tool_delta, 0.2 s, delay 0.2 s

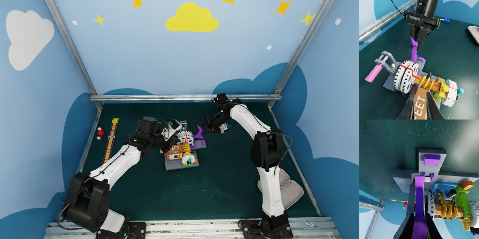R 137 787 557, -58 81 -2, 15 9 -98, 17. L -4 716 461, 72 54 44, 51 2 -86, 16. Camera 906, 1 78 63, 100 -2 0

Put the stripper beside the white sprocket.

R508513514493499505483 L500500500500500500499
